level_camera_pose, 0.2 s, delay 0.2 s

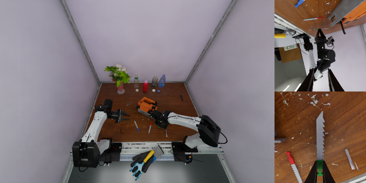R 217 846 292, 9 99 15, 86 0 -52, 10. L -65 685 291, 89 45 2, 9 -24 97, 26. Camera 895, 1 78 63, 100 -1 0
R554712323509599515586500448010 L484671323589545502509476597026

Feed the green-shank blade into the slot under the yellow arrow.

R550705321492597521596514474000 L484671323589545502509476597027
